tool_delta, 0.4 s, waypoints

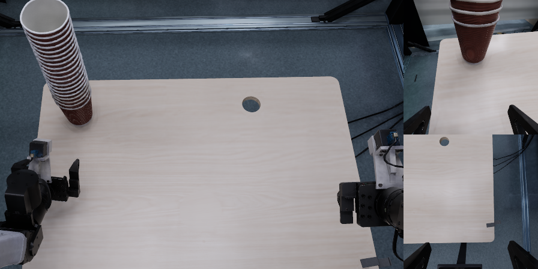R 322 776 291, -2 88 47, 100 -1 5, 95. L -287 1024 455, 9 44 89, 100 0 -10, 95. Camera 1091, 4 89 46, 100 -4 0

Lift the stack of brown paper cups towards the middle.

L543508551499541501500
